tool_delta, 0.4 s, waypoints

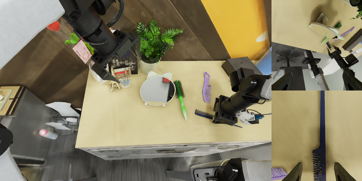R 368 537 203, 0 100 1, -36 1 -93, 56. L -13 293 254, 52 85 -2, 66 -38 65, 89. Camera 556, 3 85 52, 100 -3 0

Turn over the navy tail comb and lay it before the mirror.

R500501506498500497499 L500501501500500500501
